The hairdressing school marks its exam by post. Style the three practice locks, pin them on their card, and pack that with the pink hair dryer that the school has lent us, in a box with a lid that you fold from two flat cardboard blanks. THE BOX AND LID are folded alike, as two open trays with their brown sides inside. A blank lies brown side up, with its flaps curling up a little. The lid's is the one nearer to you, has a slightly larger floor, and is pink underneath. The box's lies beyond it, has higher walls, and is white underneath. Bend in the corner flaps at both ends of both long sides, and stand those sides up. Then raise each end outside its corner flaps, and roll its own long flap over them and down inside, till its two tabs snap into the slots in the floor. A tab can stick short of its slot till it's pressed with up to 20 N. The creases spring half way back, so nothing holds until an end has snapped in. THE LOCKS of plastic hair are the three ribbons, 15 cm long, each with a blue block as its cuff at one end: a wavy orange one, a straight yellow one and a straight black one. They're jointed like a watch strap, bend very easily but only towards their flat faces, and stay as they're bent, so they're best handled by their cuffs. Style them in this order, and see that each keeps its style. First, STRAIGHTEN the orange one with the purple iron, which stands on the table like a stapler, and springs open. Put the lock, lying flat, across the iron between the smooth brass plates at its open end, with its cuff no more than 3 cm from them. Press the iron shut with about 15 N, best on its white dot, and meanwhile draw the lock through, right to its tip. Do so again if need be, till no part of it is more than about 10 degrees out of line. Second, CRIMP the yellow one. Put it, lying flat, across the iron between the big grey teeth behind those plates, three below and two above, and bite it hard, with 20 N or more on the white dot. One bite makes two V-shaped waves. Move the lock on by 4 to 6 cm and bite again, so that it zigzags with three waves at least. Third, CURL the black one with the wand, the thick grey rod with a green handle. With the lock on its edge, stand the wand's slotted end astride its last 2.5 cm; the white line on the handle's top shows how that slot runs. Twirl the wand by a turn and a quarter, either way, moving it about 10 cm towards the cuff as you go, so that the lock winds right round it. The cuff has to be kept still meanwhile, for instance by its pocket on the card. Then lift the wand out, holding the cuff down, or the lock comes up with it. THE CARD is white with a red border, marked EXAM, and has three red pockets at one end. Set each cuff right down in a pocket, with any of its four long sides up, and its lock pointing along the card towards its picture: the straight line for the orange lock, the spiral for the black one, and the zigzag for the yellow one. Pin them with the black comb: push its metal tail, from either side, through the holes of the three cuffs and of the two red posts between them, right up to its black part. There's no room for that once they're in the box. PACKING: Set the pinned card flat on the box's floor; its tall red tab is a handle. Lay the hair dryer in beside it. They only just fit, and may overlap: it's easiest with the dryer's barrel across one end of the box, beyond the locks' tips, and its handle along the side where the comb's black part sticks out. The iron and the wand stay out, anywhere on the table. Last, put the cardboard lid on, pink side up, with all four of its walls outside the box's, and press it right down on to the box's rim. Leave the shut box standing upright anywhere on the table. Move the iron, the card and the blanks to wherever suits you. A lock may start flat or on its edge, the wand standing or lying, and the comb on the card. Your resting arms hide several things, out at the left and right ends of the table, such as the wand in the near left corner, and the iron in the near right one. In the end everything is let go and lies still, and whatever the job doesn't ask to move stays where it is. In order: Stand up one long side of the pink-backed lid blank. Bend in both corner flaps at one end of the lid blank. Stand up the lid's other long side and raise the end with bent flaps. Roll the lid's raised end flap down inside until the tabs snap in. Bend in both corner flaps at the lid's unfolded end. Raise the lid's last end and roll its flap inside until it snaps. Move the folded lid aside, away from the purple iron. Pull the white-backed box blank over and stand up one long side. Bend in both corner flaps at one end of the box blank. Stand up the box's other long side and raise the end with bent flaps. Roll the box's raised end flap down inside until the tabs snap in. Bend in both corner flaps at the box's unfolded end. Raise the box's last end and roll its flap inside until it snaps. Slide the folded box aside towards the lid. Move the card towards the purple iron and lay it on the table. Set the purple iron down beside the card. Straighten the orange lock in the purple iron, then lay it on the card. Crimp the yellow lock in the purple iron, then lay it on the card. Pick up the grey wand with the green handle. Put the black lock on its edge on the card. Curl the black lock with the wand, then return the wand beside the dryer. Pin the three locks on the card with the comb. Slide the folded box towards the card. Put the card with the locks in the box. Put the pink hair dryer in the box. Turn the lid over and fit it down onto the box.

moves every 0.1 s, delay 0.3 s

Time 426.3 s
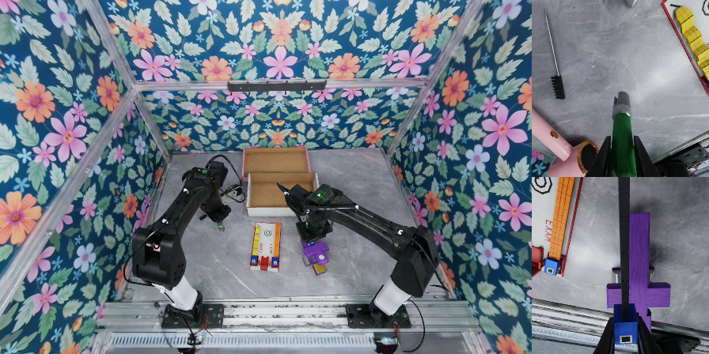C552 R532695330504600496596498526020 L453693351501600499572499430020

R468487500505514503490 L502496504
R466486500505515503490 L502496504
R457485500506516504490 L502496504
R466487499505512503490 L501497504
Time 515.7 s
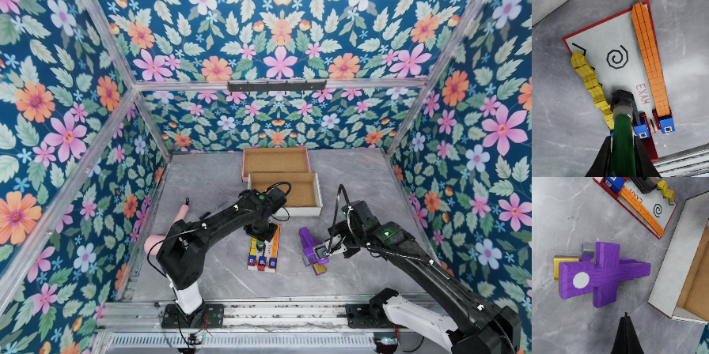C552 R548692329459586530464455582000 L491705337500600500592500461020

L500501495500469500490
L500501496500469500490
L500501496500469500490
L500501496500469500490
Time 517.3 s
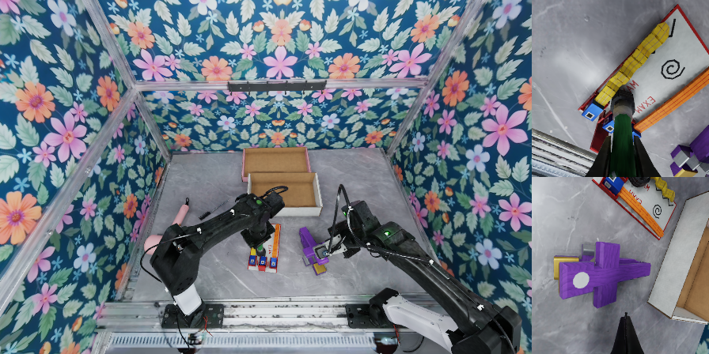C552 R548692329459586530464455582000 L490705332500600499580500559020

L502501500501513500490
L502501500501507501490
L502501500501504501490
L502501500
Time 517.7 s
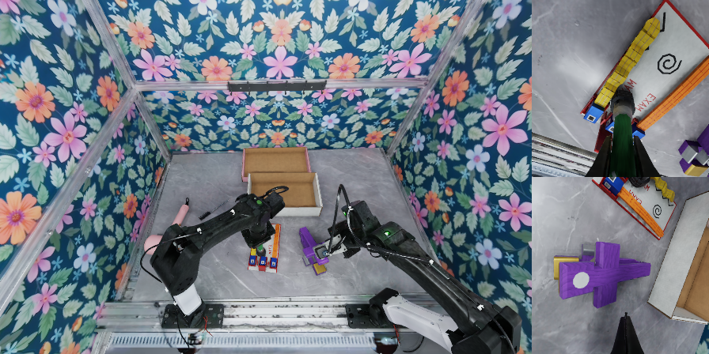C552 R548692329459586530464455582000 L490705332501600499588500547020

L502501500
L502501500
hold
hold
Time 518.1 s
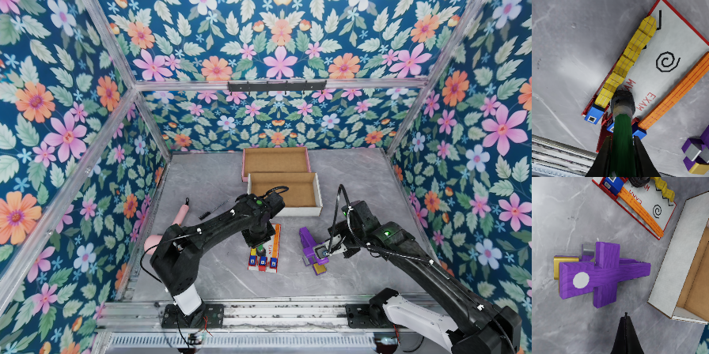C552 R548692329459586530464455582000 L490705332501600500589500546020

hold
hold
hold
R486502498505494502500
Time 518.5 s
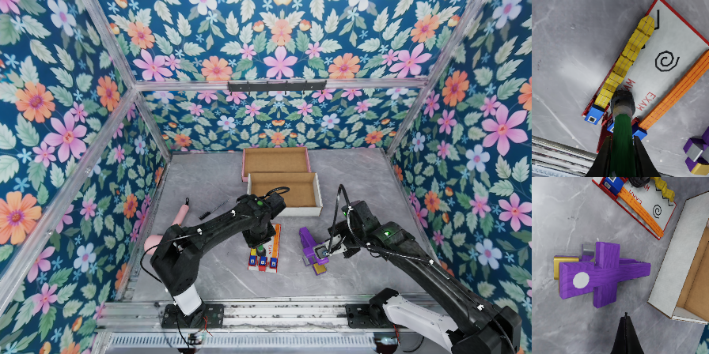C552 R548691329459586530464454581000 L490705332500600500589500545020

R471503496510488503500
R459505495514483505500
R457507497516483506500
R458505501518484507500
R456504503519484507500
R454503503520483508500
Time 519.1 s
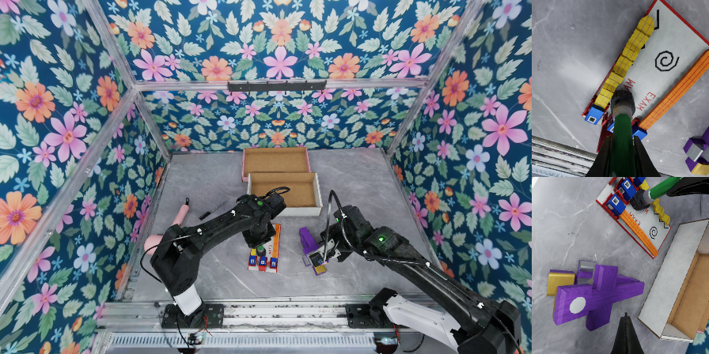C552 R536693326449581530452444568000 L490705332500600500589500545020

R453503503520483508500
R454505503519484508500
R454504504519484508500
R456507505517487507500
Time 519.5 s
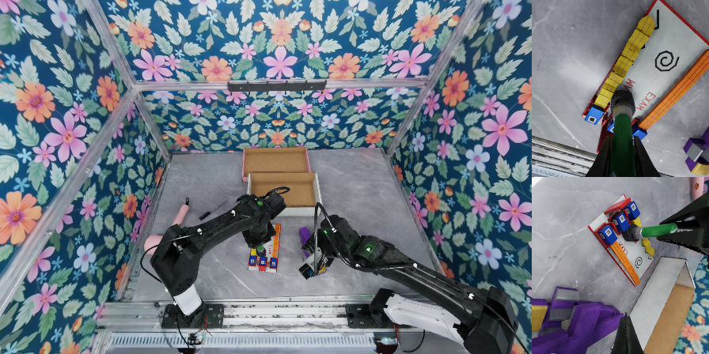C552 R524695324439573531445433551000 L490705332500600500589500545020

R458510504515490507500
R461515504511494506500
R464519504509496505500
R468520505507499504500
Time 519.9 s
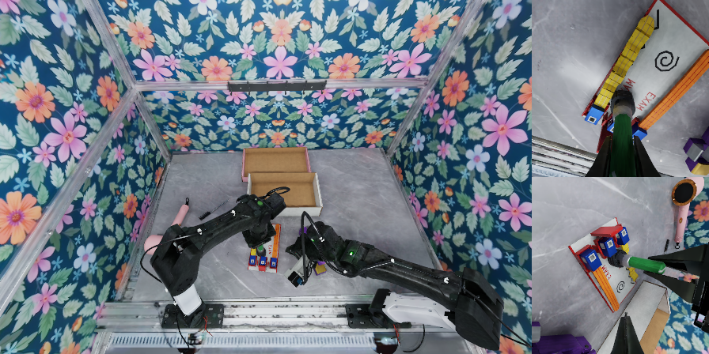C552 R509699323430565529442424530000 L490705332500600500589500545020

R473519505505501504500
R478515505504502504500
R485508505503503504500
R488506505503503503500
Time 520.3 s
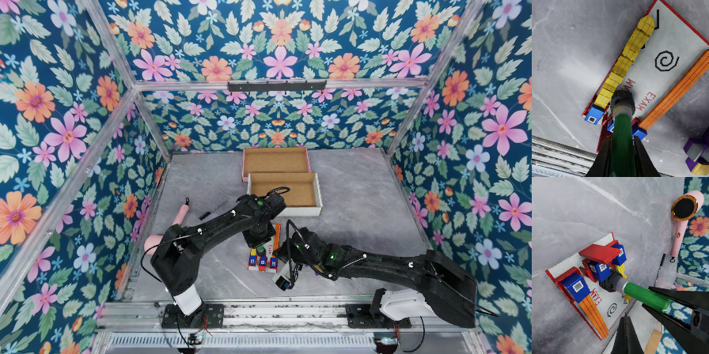C552 R499707323428564528441423525000 L490705332500600500589500545020

R489506504502503503500
R489508503501503502500
R489508503501503502500
R489505503501503503500
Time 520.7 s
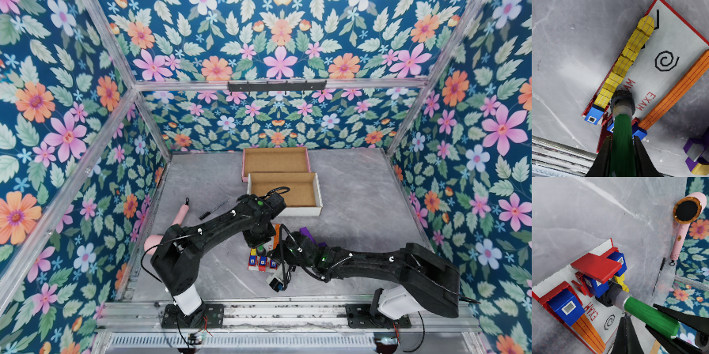C552 R496709324427562530442422523000 L490705332500600500589500545020

R489502504501503503500
R488502504501503503500
R489501503501502503500
R490499503501502503500
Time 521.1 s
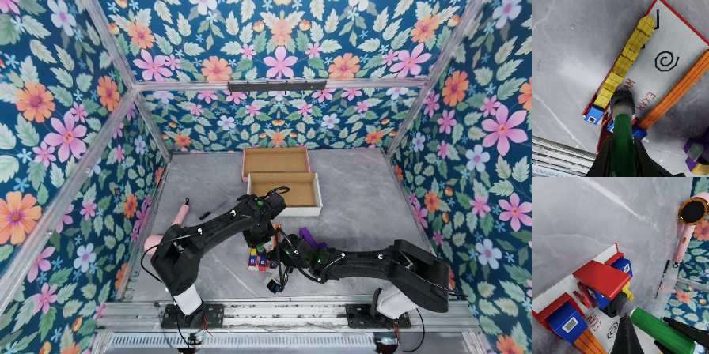C552 R495713324428563530442422523000 L490705332500600500589500545020

R493498503501502503500
R494497503501503503500
R494497503501503503500
R495498503500503502500
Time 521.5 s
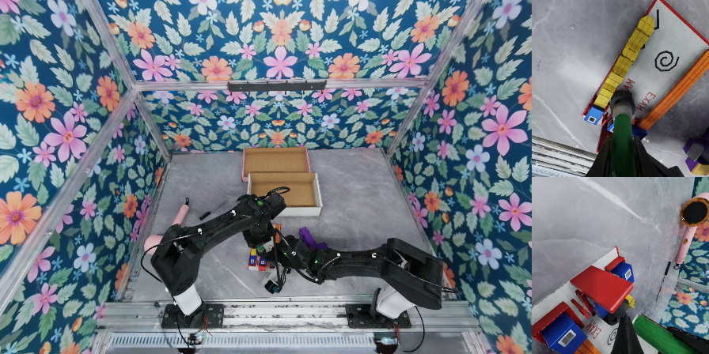C552 R493714324428563530442422523000 L490705332500600500589500545020

R496499503500502502500
R496499503500502502500
R496499503
R496499503
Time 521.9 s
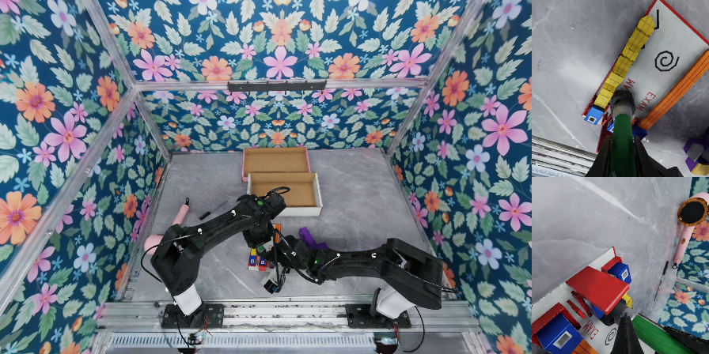C552 R493713324427562530443421523000 L490705332500600500589500545020

R496499503
R496499503
R496499503
R497499502
R498498502
R498498501
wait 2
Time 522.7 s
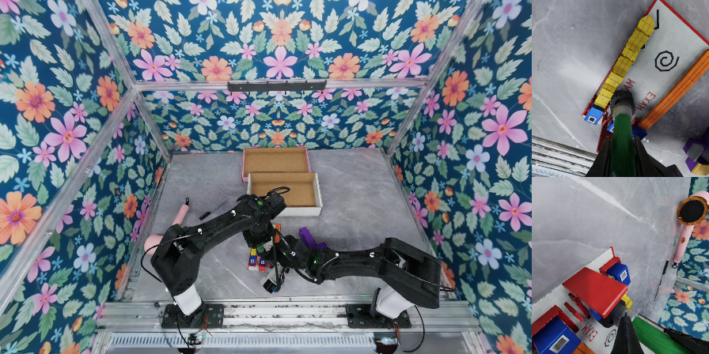C552 R492713324427561531444421524000 L490705332500600500589500545020

hold
R500504500
R501509500
R502514500
R504517499
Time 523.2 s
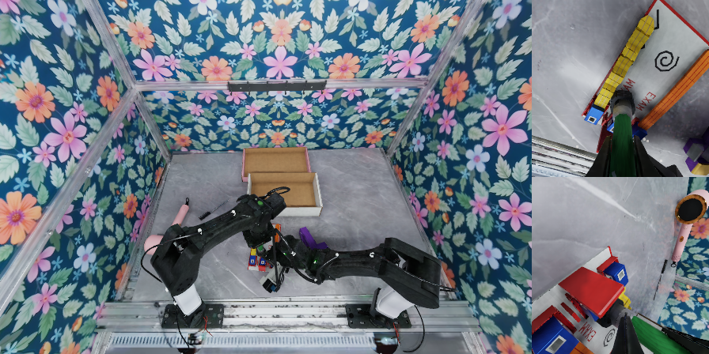C552 R492713325427561531444420524000 L490705332500600500590500545020

R506516498
R507514498
R507511498
R506511498
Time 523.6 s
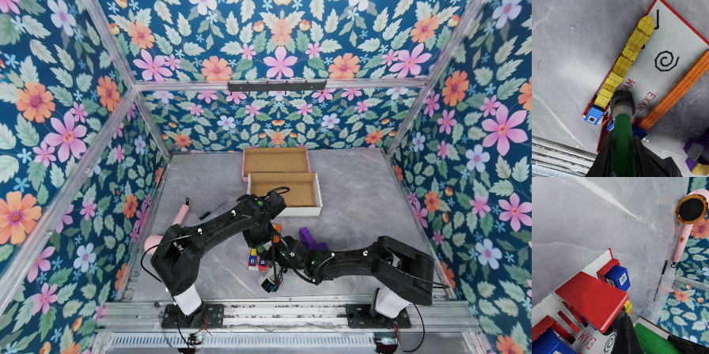C552 R491716325426560532445420523000 L490705332500600500590500545020

R509514497499500497500
R512518495498500495500
R514520494497501494500
R515521494497501493500
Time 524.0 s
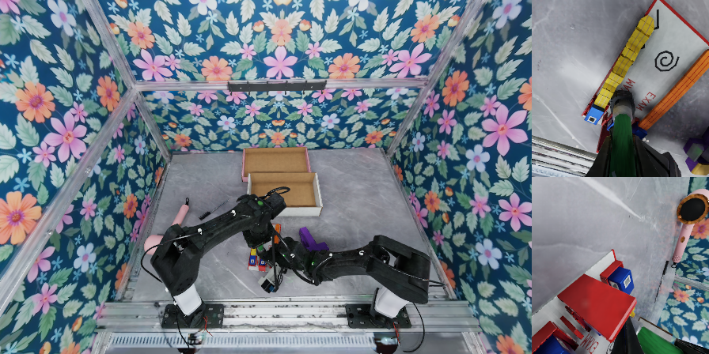C552 R491717325426559532445419523000 L490705332500600500590500545020

R514519495497500494500
R513516495497500495500
R512515494498500495500
R512515494498500495500
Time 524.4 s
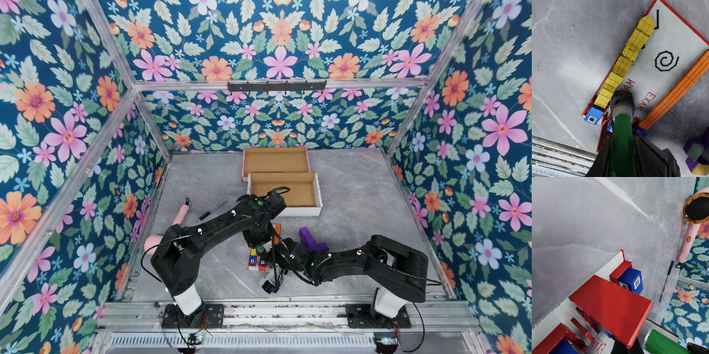C552 R491719325427561532444421524000 L490705332500600500590500545020

R512514495498500495500 L499497500
R512515495497500495500 L499494500
R512515495497500495500 L500491500
R512515495498500495500 L500488501
R512515494498500495500 L500485500
R512515494497500495500 L500482500
R512515495497500495500 L499479500
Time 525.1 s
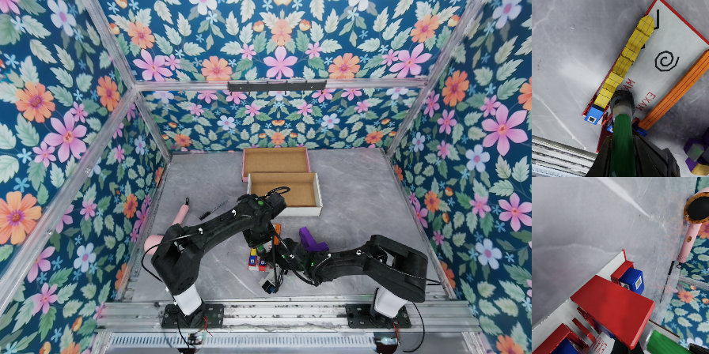C552 R491719325427561532444420524000 L490705332499600500590501545020

R512515495497500495500 L499477500
R512515495498500495500 L498477499
R512515495498500495500 L498477499
R512515495498500495500 L497475498
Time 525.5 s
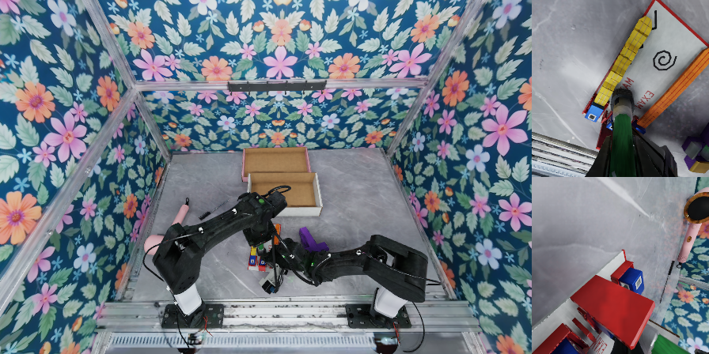C552 R491719325427561532444420524000 L491702333499600499590501545020

R512515495498500495500 L497472498
R510507496498500496500 L497470498
R508499497499500497500 L496469498
R507496497 L493476496
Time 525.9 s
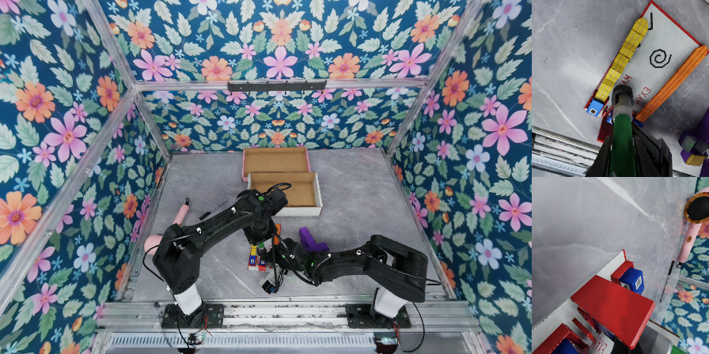C552 R491719325427560532445420524000 L492698333500600500590500544020

R506494498499500498500 L492482495
R503491499 L491487494
R501488500500500501500 L492488496
R499485501 L494488497
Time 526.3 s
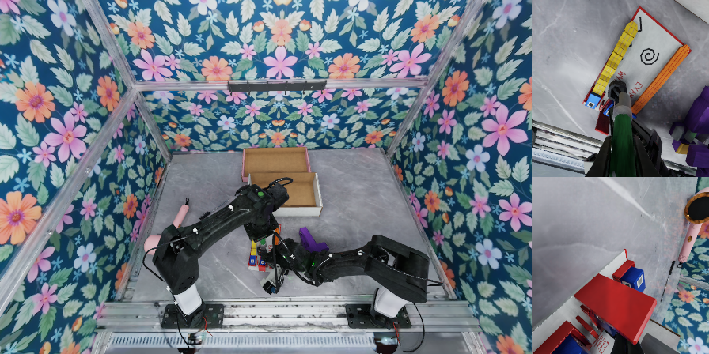C552 R492719324428562531443421524000 L492694333501600500590499544020

R498485501 L494488497
R497485502 L494488497
R496485502502500503500 L494488497
R496485502502500503500 L494488497
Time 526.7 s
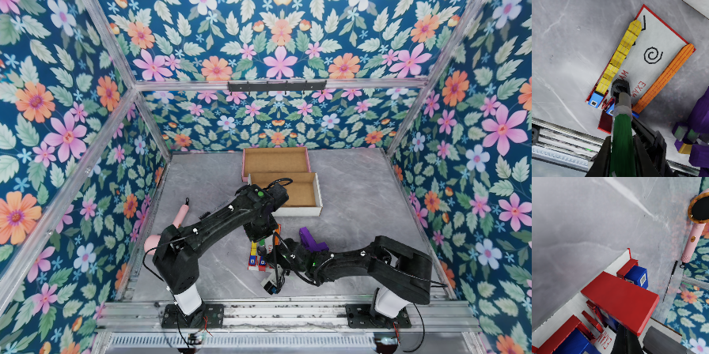C552 R494719324429563531442422525000 L492694333500600500590500544020

R496485502502500503500 L494488497
R496485502502500503500 L495488498
R496485502502500503500 L496489499
R496485502502500503500 L497491500
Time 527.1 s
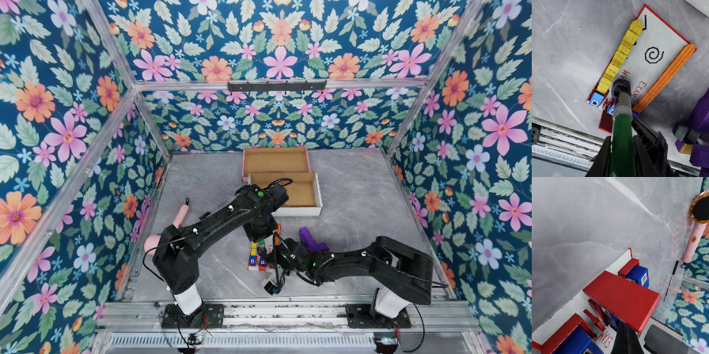C552 R494719324429563531442423525000 L491694332499600499590501544020

R495486502502499503500 L497492500
R495490502501499503500 L498492501
R496495501 L498493501
R498498500 L498493501
